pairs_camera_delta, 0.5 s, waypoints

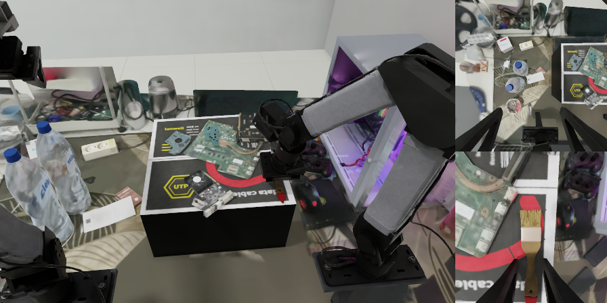R 129 67 802, -4 45 89, 99 -7 8, 38. L -401 -130 569, -7 32 94, 99 -5 9, 92. Camera 820, 0 -73 -68

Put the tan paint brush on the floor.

R: position x=-2 y=+0 z=+0 rotation rx=-0.2 ry=-0.5 rz=+0.2 grip=-21
